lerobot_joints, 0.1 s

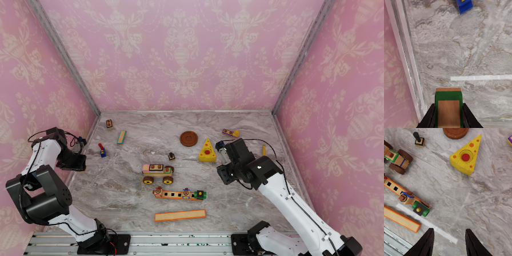R joints 30 61 62 -61 0 0, 225 -178 199, 43 24 -87, 49 -87 0, 42. L joints 30 97 76 -62 0 34, 288 473 104, 11 7 -99, -7 -100 -7, 30. Camera -114 -57 872, 64 1 -77, 0 -100 -1
{"right_j1.pos": 29.7, "right_j2.pos": 61.3, "right_j3.pos": 62.0, "right_j4.pos": -60.7, "right_j5.pos": -0.1, "right_j6.pos": 0.1, "right_grip.pos": 45, "left_j1.pos": 30.0, "left_j2.pos": 96.6, "left_j3.pos": 75.9, "left_j4.pos": -61.8, "left_j5.pos": 0.0, "left_j6.pos": 34.0, "left_grip.pos": 33}

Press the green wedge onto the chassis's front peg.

{"right_j1.pos": 29.7, "right_j2.pos": 61.3, "right_j3.pos": 62.0, "right_j4.pos": -60.7, "right_j5.pos": -0.1, "right_j6.pos": 0.1, "right_grip.pos": 46, "left_j1.pos": 28.7, "left_j2.pos": 88.9, "left_j3.pos": 78.6, "left_j4.pos": -63.9, "left_j5.pos": 2.6, "left_j6.pos": 40.2, "left_grip.pos": 22}
